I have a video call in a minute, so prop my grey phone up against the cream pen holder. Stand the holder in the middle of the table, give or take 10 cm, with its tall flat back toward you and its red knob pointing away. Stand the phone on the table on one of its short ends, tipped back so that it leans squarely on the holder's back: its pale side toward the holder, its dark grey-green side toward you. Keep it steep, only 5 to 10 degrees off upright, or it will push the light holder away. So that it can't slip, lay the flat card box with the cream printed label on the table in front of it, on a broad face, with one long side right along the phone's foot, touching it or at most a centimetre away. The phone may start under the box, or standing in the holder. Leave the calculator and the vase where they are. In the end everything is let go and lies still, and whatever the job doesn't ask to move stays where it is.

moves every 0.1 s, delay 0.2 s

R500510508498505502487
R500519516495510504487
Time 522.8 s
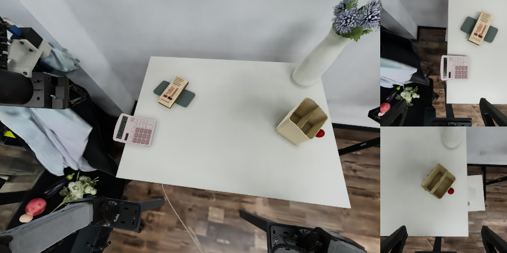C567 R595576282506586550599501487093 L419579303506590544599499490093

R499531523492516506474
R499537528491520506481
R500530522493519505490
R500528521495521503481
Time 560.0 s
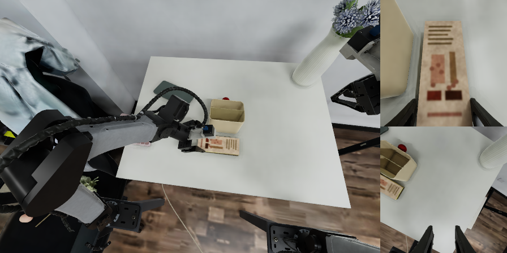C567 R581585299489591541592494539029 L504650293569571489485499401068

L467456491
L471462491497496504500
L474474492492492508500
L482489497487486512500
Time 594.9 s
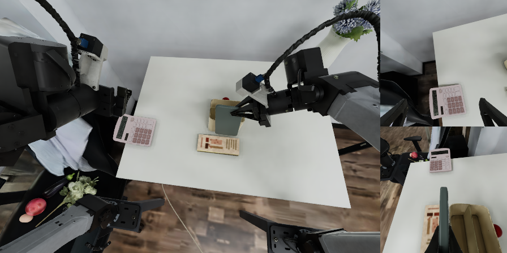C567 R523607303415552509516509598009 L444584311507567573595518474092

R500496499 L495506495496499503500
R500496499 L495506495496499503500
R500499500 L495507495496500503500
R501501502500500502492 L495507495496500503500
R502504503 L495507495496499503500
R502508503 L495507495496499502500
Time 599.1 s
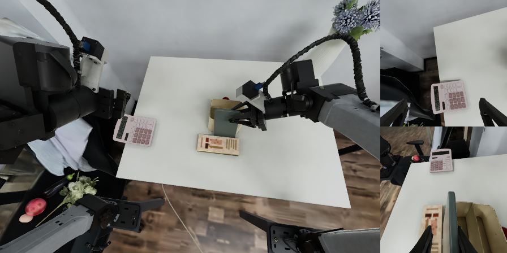C567 R523614303412547508514510599031 L443585310505570571595520474092

R513495499499501497500
R523486499499501497500
R533476499499502497500
R538469498499502496500
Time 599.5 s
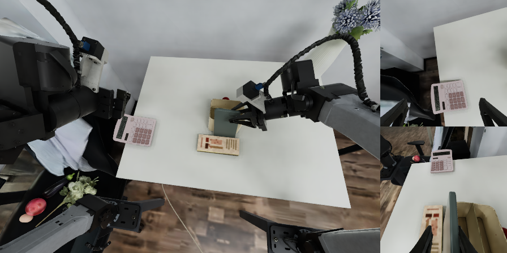C567 R524613303412547507514510599031 L443585310505570571595520474092

R538473494496505492500
R538477491493509489500
R538484489491513485500
R540485490491517481500
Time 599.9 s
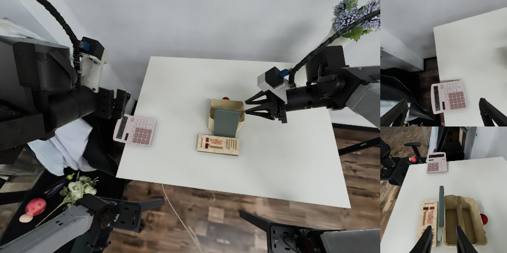C567 R534605305413547512518508598031 L443585310504570571595520474092

R542485491491520480500
R543486493490522480500
R545488492490524480500
R545489491490524480500
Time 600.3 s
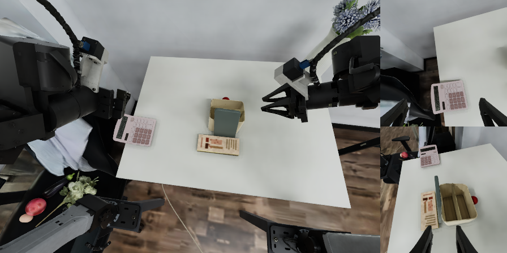C567 R544599304421557521532510594031 L443585310504570571595520474092

R546488488490525481500
R547486487491526481500
R547485485491527482500
R545485484492526483500
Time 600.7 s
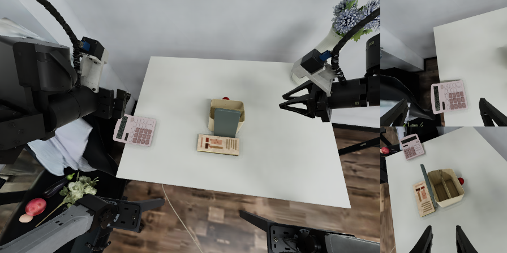C567 R556595303434568531552511585031 L443585310504570571595520474092

R536489486493521486500
R533491486494519487500
R530492487495518488500
R529491487496517489500
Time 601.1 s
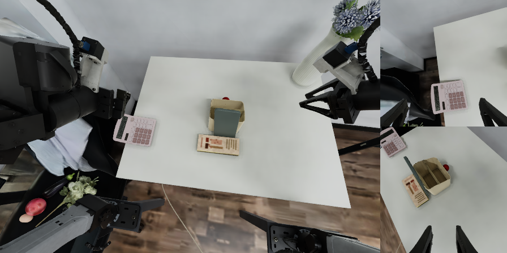C567 R565591301449576539568508573031 L443585310504570571595520474092

R527489488497516489500
R522490489498513491500
R520491490498511491500
R520492490498511492500
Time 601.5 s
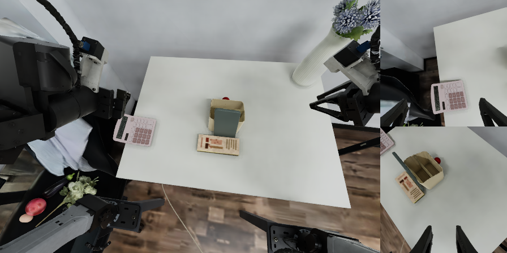C567 R570590299457580542576507564031 L443585310504570571595520474092

R520491490498511492500
R520490490498511492500
R520489489499511491500
R517491490499509492500
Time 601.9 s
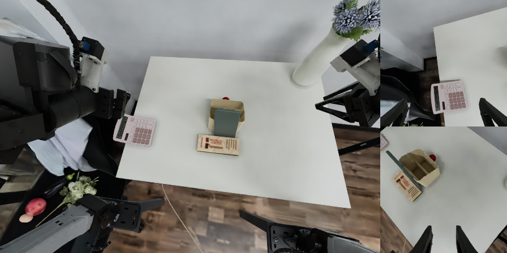C567 R573589297461581543580506560031 L443585310504570571595520474092

R515492491499508493500
R513494493499507493500
R512494494499506493500
R512494494500506493500
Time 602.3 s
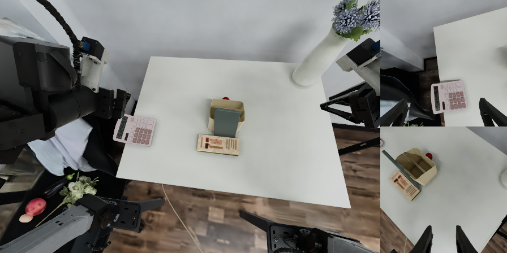C567 R575588296464582544582505557031 L443585310504570571595520474092

R511494494500505494500
R511494494500505494500
R511494494500505494500
R511494494500505494500
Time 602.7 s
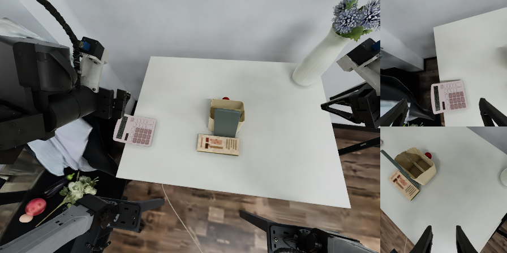C567 R575588296465583544583505556031 L443585310504570571595520474092

R510494494500505494500
R510494494500505494500
R511494494500505494500
R511494494500505494500
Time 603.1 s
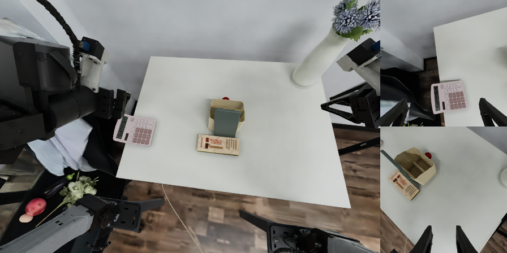C567 R575588296465583544583505556031 L443585310504570571595520474092

R510494493500505494500
R510494494500505494500
R511494494500505494500
R511494494500505494500
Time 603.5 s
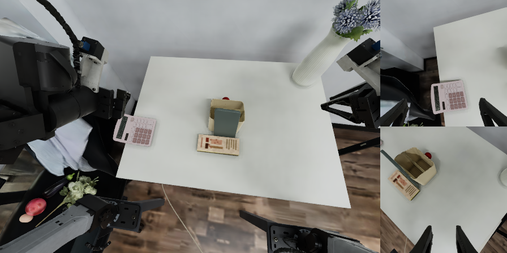C567 R575588296465583544583505556031 L443585310504570571595520474092

R510494493500505494500
R510494494500505494500
R511494494500505494500
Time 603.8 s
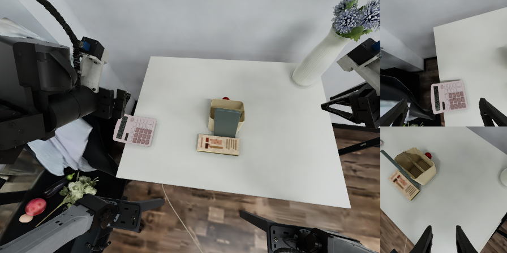C567 R575588296465583544583505556031 L443585310504570571595520474092

R511495494499505494500
R510495494499505494500
R511495494499505494500
R511494494500505494500
done
